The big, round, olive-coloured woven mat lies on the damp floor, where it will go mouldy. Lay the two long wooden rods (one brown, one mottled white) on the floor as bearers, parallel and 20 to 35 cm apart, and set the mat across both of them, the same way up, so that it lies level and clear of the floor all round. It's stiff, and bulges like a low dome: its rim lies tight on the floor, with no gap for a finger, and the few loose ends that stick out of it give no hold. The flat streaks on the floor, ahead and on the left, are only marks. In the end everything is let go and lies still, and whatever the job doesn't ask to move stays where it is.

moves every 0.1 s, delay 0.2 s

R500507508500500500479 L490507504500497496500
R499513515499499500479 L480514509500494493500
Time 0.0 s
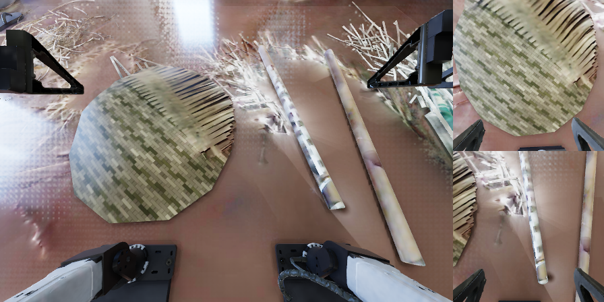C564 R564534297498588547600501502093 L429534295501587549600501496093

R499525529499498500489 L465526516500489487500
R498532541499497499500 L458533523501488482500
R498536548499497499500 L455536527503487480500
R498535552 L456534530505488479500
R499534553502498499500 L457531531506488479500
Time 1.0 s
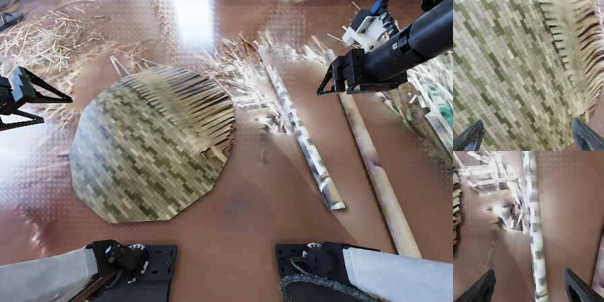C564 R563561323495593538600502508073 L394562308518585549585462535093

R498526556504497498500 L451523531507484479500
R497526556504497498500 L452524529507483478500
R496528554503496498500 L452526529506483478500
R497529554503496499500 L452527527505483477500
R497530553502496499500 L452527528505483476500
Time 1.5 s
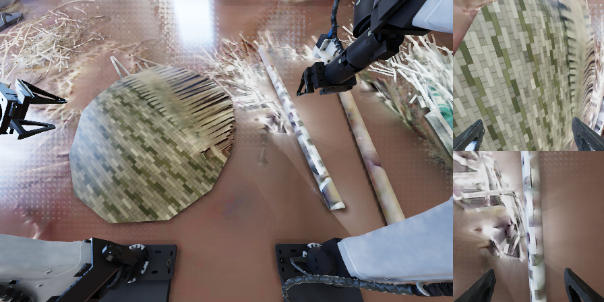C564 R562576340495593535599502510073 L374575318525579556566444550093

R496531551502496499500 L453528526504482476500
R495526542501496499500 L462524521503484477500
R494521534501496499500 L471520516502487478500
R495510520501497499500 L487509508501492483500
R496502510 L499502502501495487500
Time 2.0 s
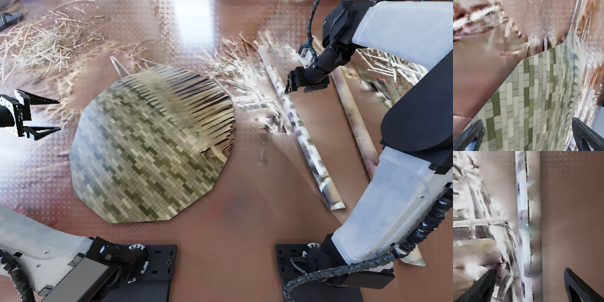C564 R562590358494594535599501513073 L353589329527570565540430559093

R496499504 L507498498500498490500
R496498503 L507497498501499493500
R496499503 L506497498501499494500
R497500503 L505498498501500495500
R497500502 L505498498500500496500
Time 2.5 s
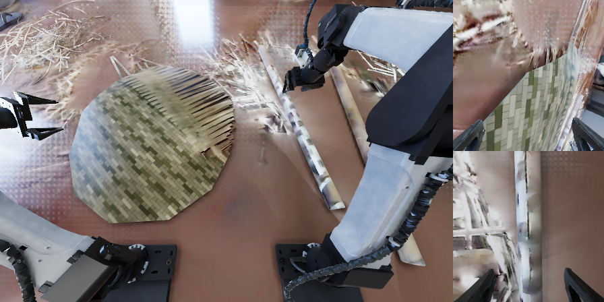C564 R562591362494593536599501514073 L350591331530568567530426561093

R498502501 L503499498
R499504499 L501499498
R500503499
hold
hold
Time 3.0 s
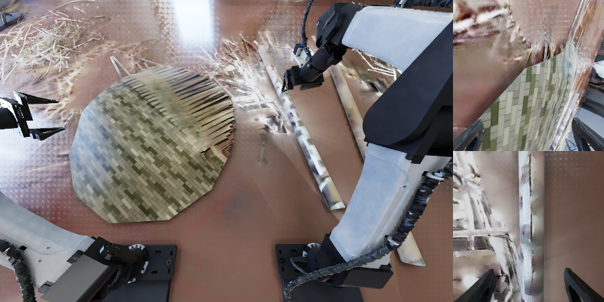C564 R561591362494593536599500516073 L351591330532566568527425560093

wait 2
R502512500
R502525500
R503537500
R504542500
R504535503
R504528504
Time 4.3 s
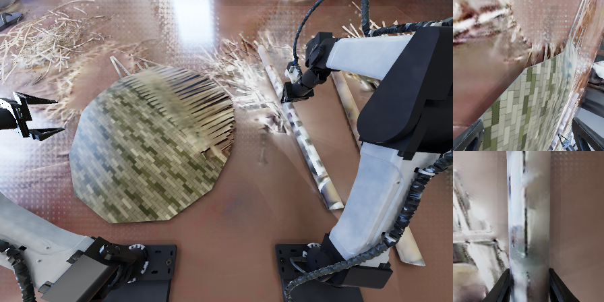C564 R562605362495594534599500516039 L351591330532566568527425561093

R502505501501501501462
R502496500 L501505500
R502486500 L501510500
R502482498501504501490 L502514499
R502478495501507501490 L502514499
R503478492501512500490 L501513500
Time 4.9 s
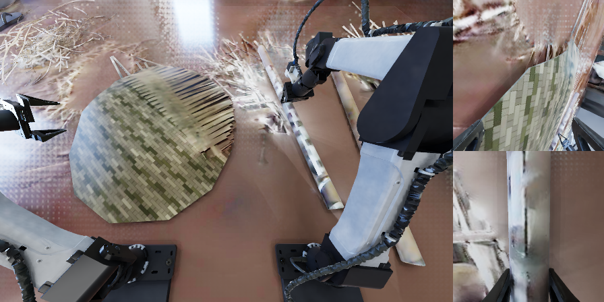C564 R562605362495594534599500516040 L352593330533566567526425561093

R505479488501517500490 L500510500
R505479485501520501490 L498506501502500503500
R506480485501522501490 L498503502502500503500
R505486488501519500490 L497500502502500503500
R504489491501515500490 L498499501502500503500
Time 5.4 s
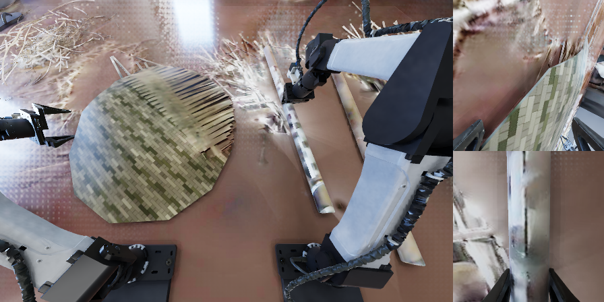C564 R562605359498594535600500506040 L353601329534567566525426562093

R503491493501511500490
R501493494501508501490 L499500500
R500496495501507501490 L499501500
R500499495501507501490 L499502500
R499500495500506501490 L500503500
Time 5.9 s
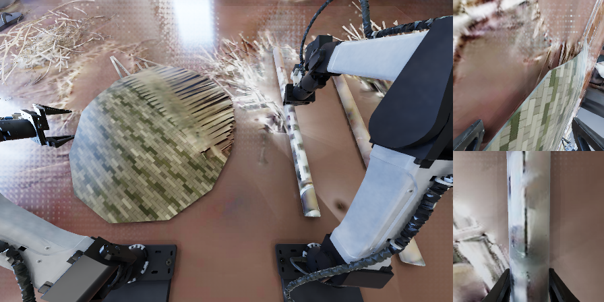C564 R564605358502594535600499496040 L353601329533566567526425561093

R499502495500506501490 L500504500
R499505495500506502490 L500506499
R499505495500506502490 L500506499
R499505495499506502538 L500506499
R499505496499506502538 L500506499
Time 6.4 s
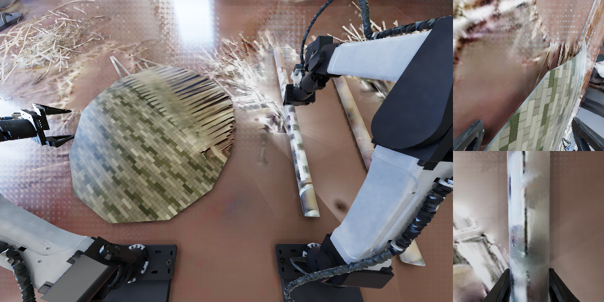C564 R564605358503593537600499496040 L353601329533565568526424560093

R499505496499505502532 L500506498
R499502497499503501500 L500506498
R499501498 L500506499
R499501498 L500506499
R499501498 L500506498
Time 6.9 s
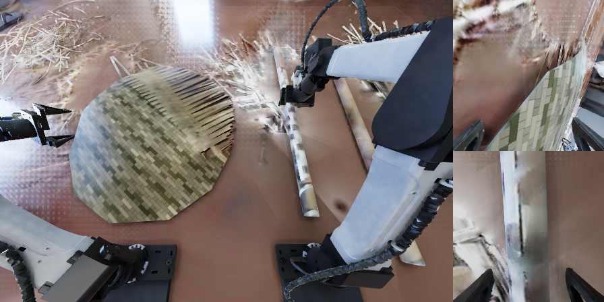C564 R564607357503593537600500491076 L353601330533565568526424560093

R499501498 L500506499
R499501498 L500506499
R500501498 L500506499
R500501498 L500506499
R500501498 L500505499
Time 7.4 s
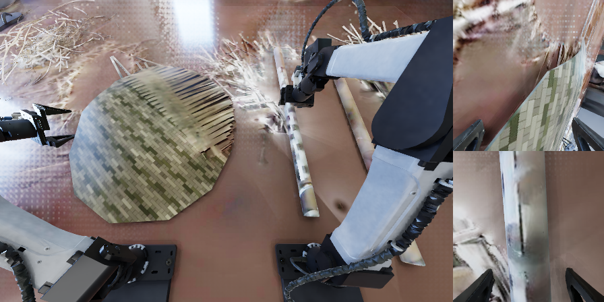C564 R564607357503593537600501490076 L353601330533565568527424559093

L500505499
L500505499
L500505499
L500505499
L500505499
L500505499
L500505499
L500505499
R500487500 L500500499
R500473500 L500496499
R499459501500501501518 L503495500
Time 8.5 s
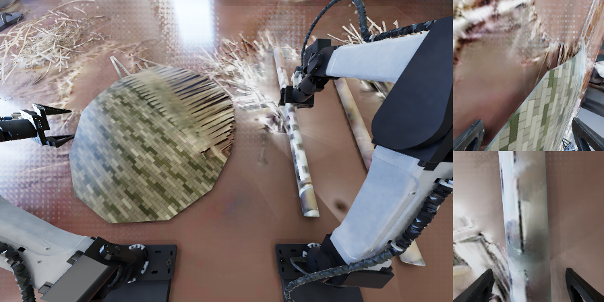C564 R564607357503593535600501490076 L353601330533565568527424559093

R498443506503501501518 L506495501
R498443507504501502509 L507495501
R491453503503505507500 L509495501
R484460500502509513500 L512495503
R478464501501513518500 L517495504
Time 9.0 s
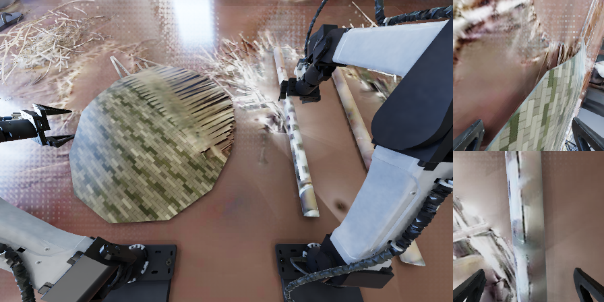C564 R563599356503595532599501490093 L353601329532565569528424559093

R474465503502515521500 L520495505499500497500
R471468504502516523500 L526495506499502496500
R470474502501517524500 L531495508499505496500
R470474503500517524500 L536495508499507495500
R470473505501517525500 L541494509499508494500
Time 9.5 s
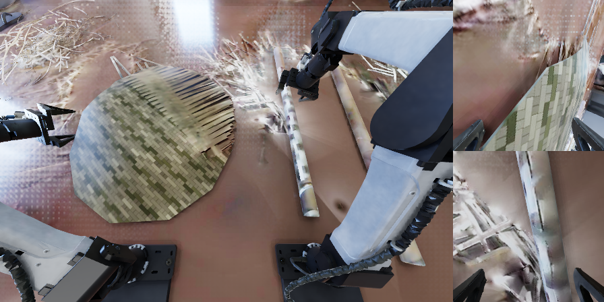C564 R557594356490595530595519474093 L356601330529567569531426560093

R470471506501517525500 L543494509499509494500
R470472506501517525500 L543494508499509494500
R471473506502516524500 L542494507500510494500
R471474506503516524500 L542494506500510494500
R477482506503512519500 L542494505500510494500
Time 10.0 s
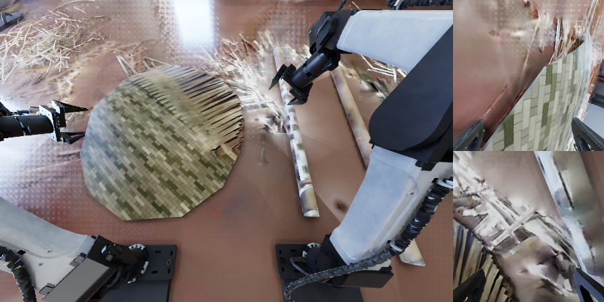C564 R547592356471591529579540453093 L365601333534568565536427558093

R483485508506509514500 L543494505499509494500
R489492511508505509500 L544493506499510494500
R493501510508503506500 L543493506499510494500
R495502512509502504500 L542493505499510494500
R496503512509501503500 L542493503499509494500
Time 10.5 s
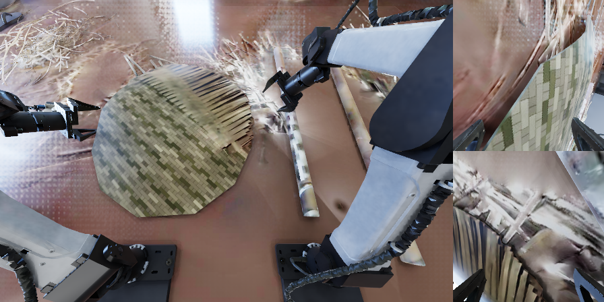C564 R541599354461587529564549440093 L377601336540568561542427553093

R496497512508500503500 L534493501499507493500
R496493512507499503500 L532493501499506493500
R497491511507499503500 L530493502499506494500
R497494509505499502500 L530493501499506494500
R497495507504499502500 L528493501499506494500
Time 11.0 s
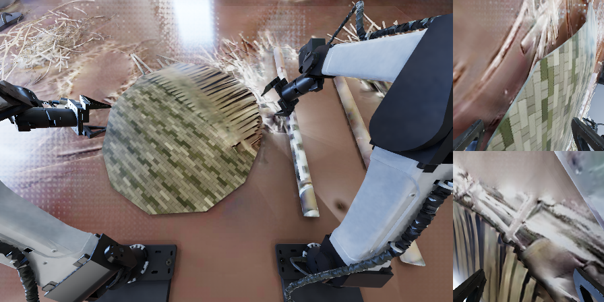C564 R541602355460586533563552442093 L384601337545568558545427551093

R497496506504500502500 L526493501499505494500
R498497505503500502500 L525493500499505494500
R497498504503500502500 L525493500499505494500
R497497505503499502500 L526493500498505494500
R497498505503499502500 L527493500498505494500
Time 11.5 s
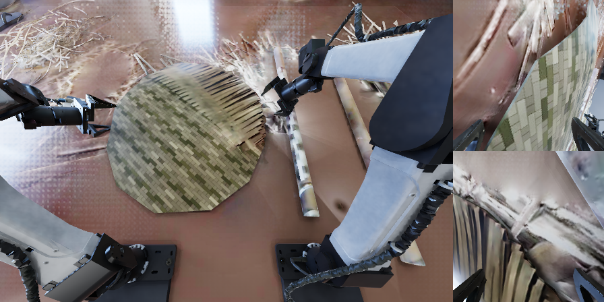C564 R541603356460585535563553442093 L388601338547568556548427548093

R498497505503499502500 L524493499498504494500
R498497505503499502500 L520492498498503494500
R497498504502499502500 L517493497498502494500
R497498503 L517492497499502494500
R497498503 L517493497499502494500
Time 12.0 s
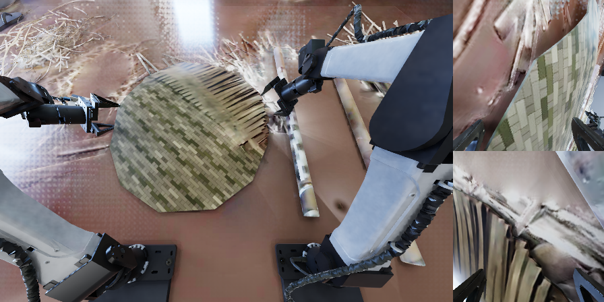C564 R541603356460585535563553443093 L391601339548568555549427547093

R498498503 L517492497498502493500
R499499502 L514493498498502494500
R499499502 L510493499499501495500
L504493501501500497500
L498493502
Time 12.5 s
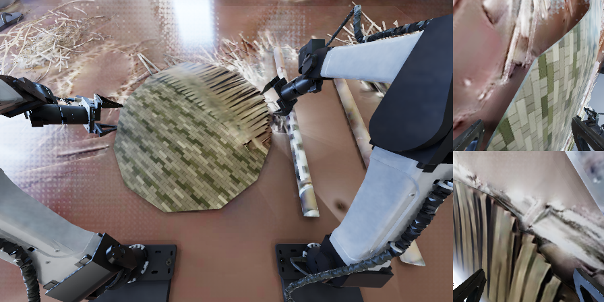C564 R540602357459584536562555444093 L395601338552568552547427549093

L496493503
L496493503
L496493503
L497493503
L498494504
L499494504
L499495503
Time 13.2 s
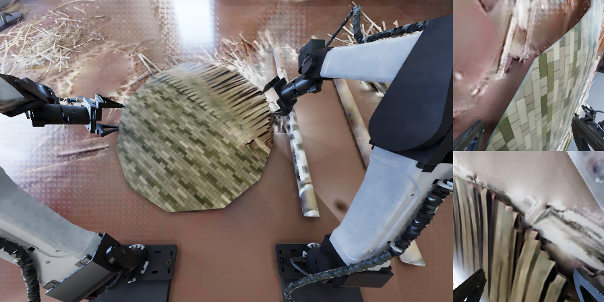C564 R540603357458584536562555444093 L396601337553567551546426549093

L498495503
L498496503
L498496502
L498497502
L498497501
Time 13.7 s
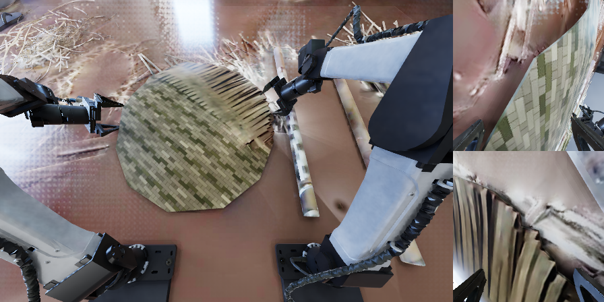C564 R540603357458584536562555444093 L396600337554566553545425549093

L498497501
L498498501
L498499500
L498501500
L498503499
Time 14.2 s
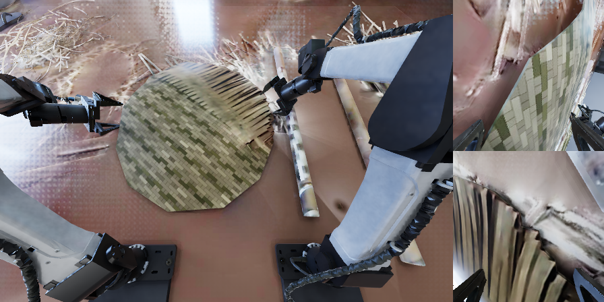C564 R540603357458584536562555444093 L396599338554565554545424547093

L499504499
L499504499
L499504499
L499504499
L498506499
L498508499
L502508499
L506508500
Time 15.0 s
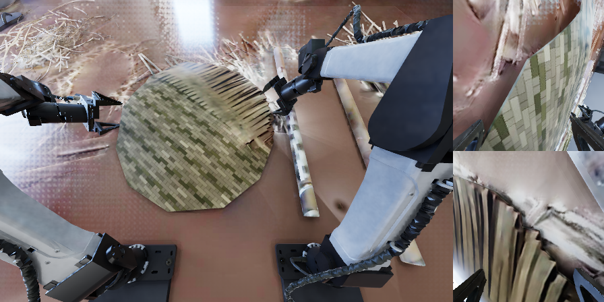C564 R540602357458583536562555444093 L396599338553566554545425547093

L509508499
L512508498
L511506498
L511504498
L514504498498500498500
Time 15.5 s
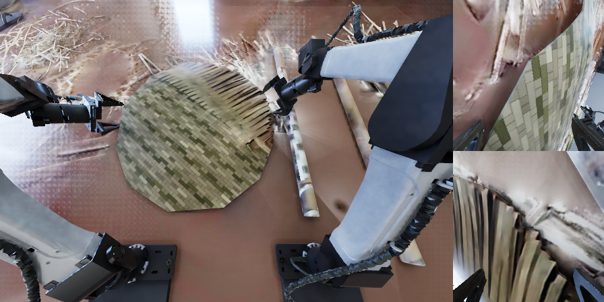C564 R540602357458583536562555444093 L396600339552566554547425547093

L515504498498501497500
L514504498498501497500
L513504498498501496500
L513504498498501496500
L514504498498501496500
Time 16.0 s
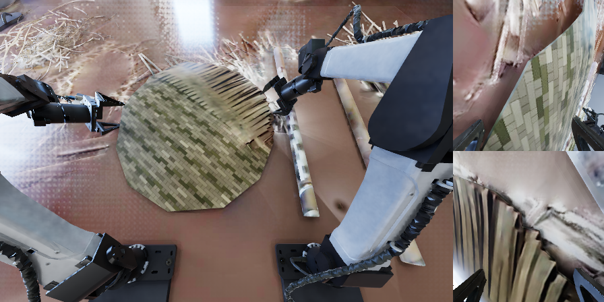C564 R540602357459584536562555444093 L396600339550567555548426547093

L514504498498501496500
L513503498498501496500
L512503497498501496500
R498500499 L510503497498501495500
R497500499 L509503497498501496500
R496500499 L508503497498501496500
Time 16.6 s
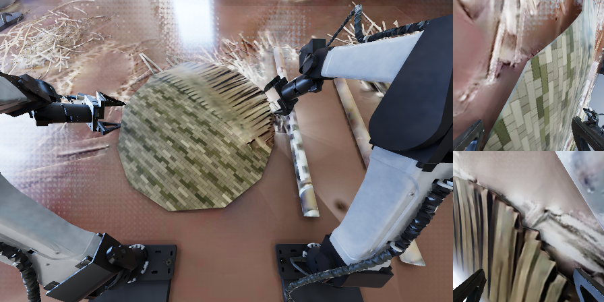C564 R541603357460584537562554444093 L397600339550567555549426546093

R496500499 L508503497498501496500
R496500499 L507503497498501496500
R496500499 L507503497498501496500
R497499499 L507503497498501496500
R497500499 L507503497498501496500
R496500499 L506503497498500496500
R495500498 L505503498499500497500
R495500498 L504503499
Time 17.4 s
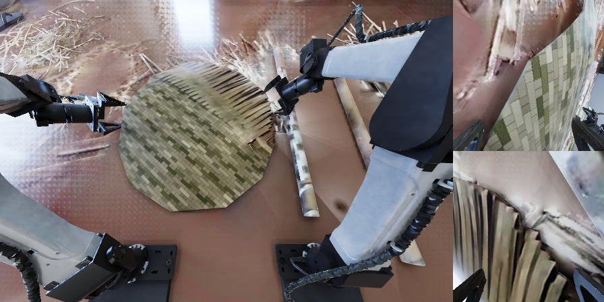C564 R542603357460584537562554444093 L398600339551567554548426547093

R495500498 L504502499
R495500498 L504502499
R495500498 L504502499
R495500498 L504503499
R496500498 L504502499
R496500498 L504502499
R496500499 L504503499
R496500498 L504502499
R496492499 L503501499
R495485498 L502500499
R495477498 L501499498
R495470498 L500498498
R494470500 L500498498
R494465502 L499497499
R494462503503500501500 L498497499
R493460504504500502500 L498496499
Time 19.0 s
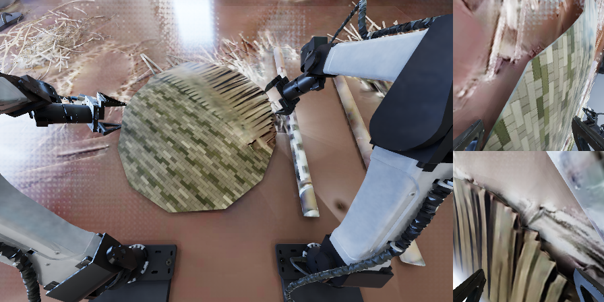C564 R542601356460585534563552442093 L398600338551567554547426547093

R493462504505499502500 L498496501
R493461505505499501500 L498496502
R493461505505500501500 L497495502
R493461506505500501500 L497495503
R493461505505499502500 L496495503
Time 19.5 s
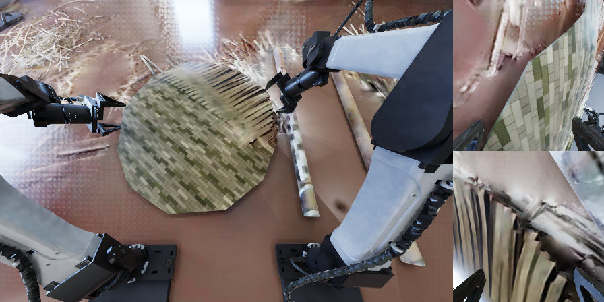C564 R542598356460586533562551441093 L398600337552567553547426549093

R492461505505499502500 L495495503
R492464504505499502500 L495495504
R492468503505499502500 L495495504
R492470503505499502500 L495495504
R492470504506499502500 L495495504
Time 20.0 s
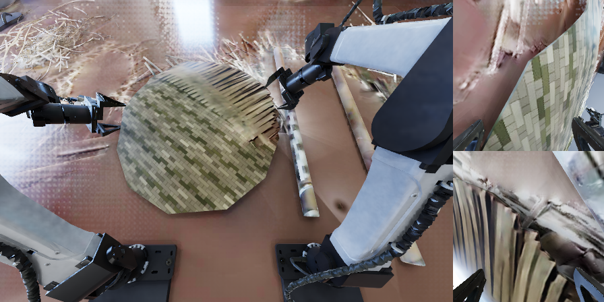C564 R542595356460586533562551441093 L398600337552567552546426549093

R492470504506499502500 L495495504
R493470504506499502500 L495495504
R494473504505500501500 L496495504
R496481504504500501500 L498496503
R498492503 L499497503
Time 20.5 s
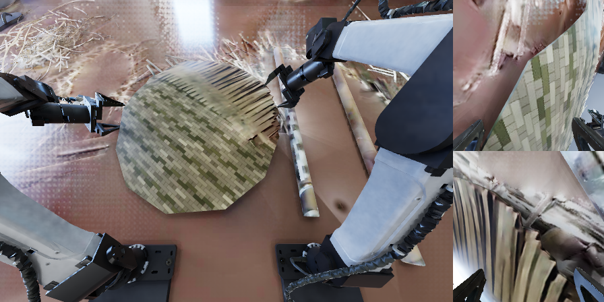C564 R541591356460585534563553442094 L397599337552567552546426549093

L500497503
R500504501 L500498502
R500504501 L500498502
R500504501 L500498502
R500504501 L500498502
R500503501 L500498502
R500503501 L500498502
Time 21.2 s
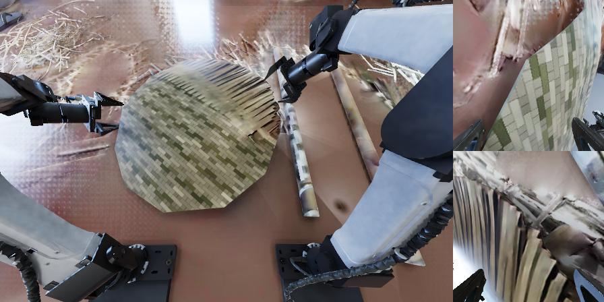C564 R540586357460584537562555444094 L397599338552567553546426548093

R500504501 L501499501
R500504500
R500504500
R500504500
R500504500
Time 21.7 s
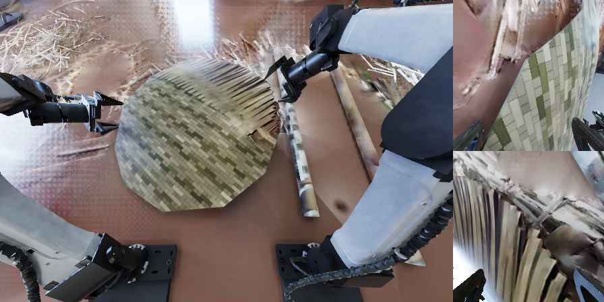C564 R540586357460584537562555444094 L397599338552566554546425548093

R503504501 L503500500
R505504501 L506500501
R511504503 L512500503
R518503505 L518500504
R524503505 L524499505
R526505503 L527497505
R525506501 L526495505
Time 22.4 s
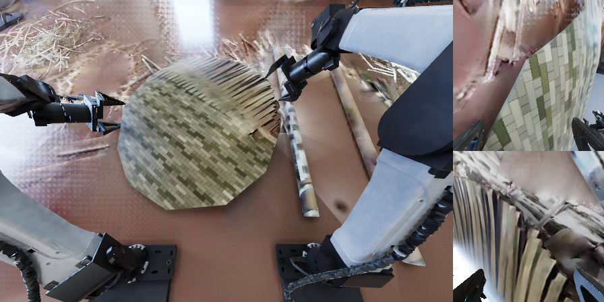C564 R542586359459583538562556445094 L398600339553565554545424547093

R523507500497499499500 L523495505
R522507499497499499500 L522495506498499503500
R521508498496498499500 L521495506498499504500
R521508497496498500500 L521495506499499504500
R520508497495498500500 L520495506499498505500
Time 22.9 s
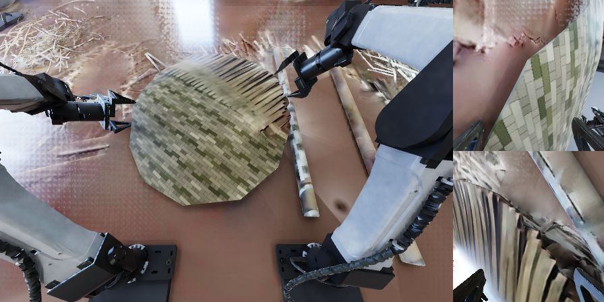C564 R551585363459582540561557445094 L408600341555564553544423547093

R520509495495498500500 L519495507499498505500
R519510494494499500500 L518494508499498506500
R519510493494499500500 L517494509500498506500
R519510493494499501500 L517494508500498507500
R519511493493498501500 L517494509501497507500
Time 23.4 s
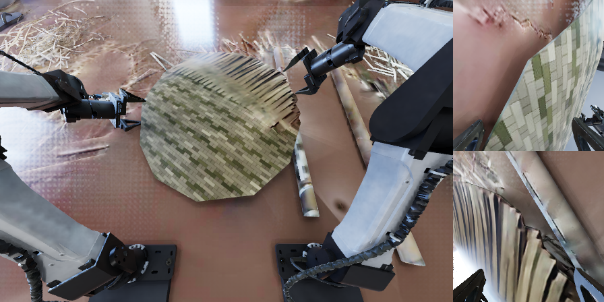C564 R560584367460582542562558446094 L417600343557564552543423547093

R519511492493498501500 L516494510501497507500
R517512490493498501500 L514493510502497507500
R515513487492499501500 L511493510502497507500
R509518486491499501500 L505495509502497508500
R504523486492499501500 L500496508503497508500
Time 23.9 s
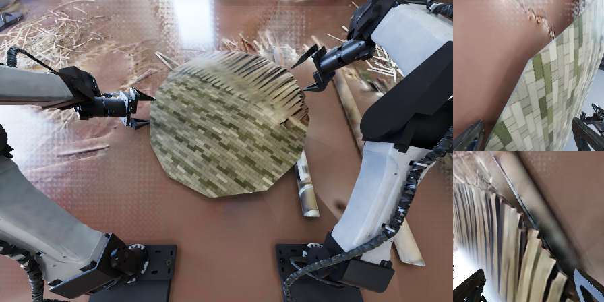C564 R567584370460581543562559448094 L425601345558564550542424548093

R502527485492499501500 L495497507503497508500
R501529485492499501500 L493498506503497508500
R501521486492499501500 L493499505502497508500
R502515487494499501500 L491499505502497508500
R505514488494499501500 L488499504502497508500
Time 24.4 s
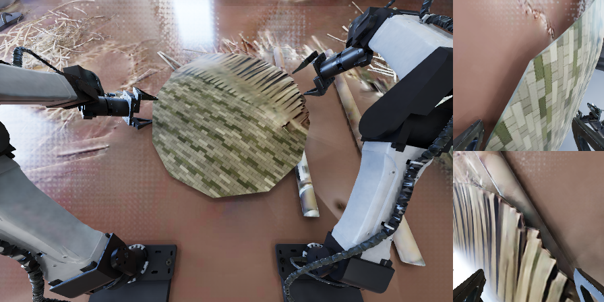C564 R570589370460581542562558447094 L427601345558564550542424549093

R507514488494499501500 L486499504502497508500
R510514488493499501500 L484498504503497508500
R512513489493499500500 L482498505503497508500
R512512489494500499500 L483498505503497508500
R511512487493500498500 L483498505503497508500
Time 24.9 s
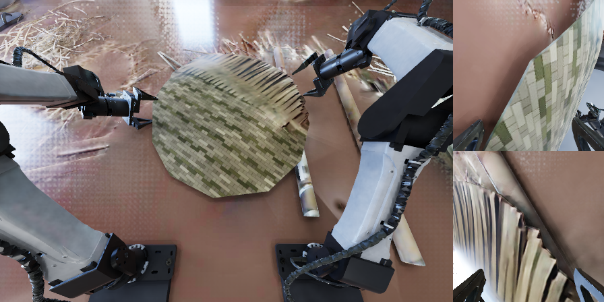C564 R570590370458581541561559448094 L427601345558564550542424549093

R512512486494501498500 L483499505503497508500
R513512487494501498500 L484498506503497508500
R513512487494501498500 L484498506503497508500
R512512487493501497500 L485499506503497508500
R512511489494502497500 L486499505502497508500
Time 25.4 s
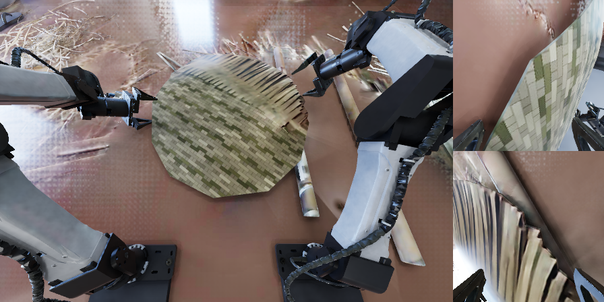C564 R569590370456580540561560448094 L426600345558564550542423549093

R512510492496502497500 L487499505502497508500
R512509495497502496500 L488499505502498507500
R512508497498502496500 L489499504501498507500
R512505499499502495500 L490499503501498506500
R512504501500502495500 L491499503501498505500
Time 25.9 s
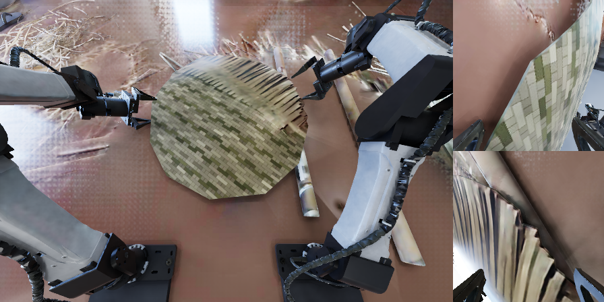C564 R569592366454581536560558445094 L425601345556565551543424549093

R512503502501502495500 L493499502501499503500
R510502503501501495500 L495499501
R507500504502501496500 L497500501
R506497505503500497500 L500500500
R504496505503500499500
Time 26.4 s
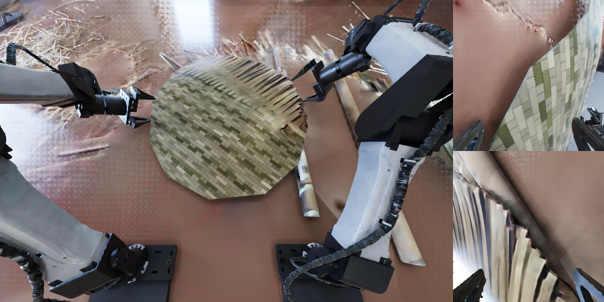C564 R570594365456583534561555443094 L423600346553567552546426548093

R503496504
R502496503
R502496503
R500497502
R499498502
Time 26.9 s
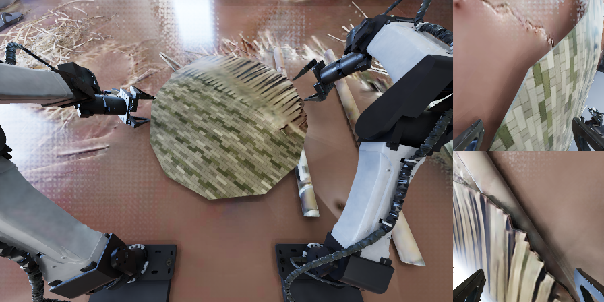C564 R571593366458584535562555444094 L423600346553567552547426548093

hold
hold
R498502499
R498502499
R498503499
